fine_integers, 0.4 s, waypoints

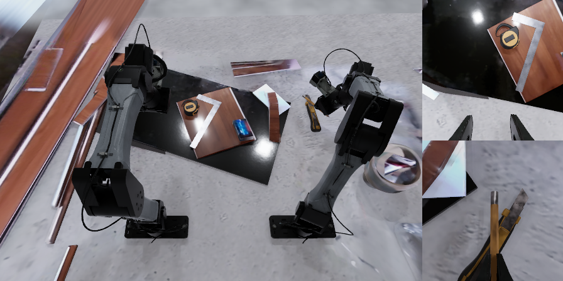R 435 -348 70, 40 27 -88, 57 -82 1, 7. L 319 212 236, 40 -6 -91, -13 -99 1, 41. Camera -165 38 874, 49 2 -87, 0 -100 -2
43541,-34833,6957,-27829,-8688,-7162,718,31850,21165,23608,30287,-1899,6385,4070

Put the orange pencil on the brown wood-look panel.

45287,-18380,10059,-28622,-6724,-7914,0,31862,21155,23626,30310,-1891,6368,4206
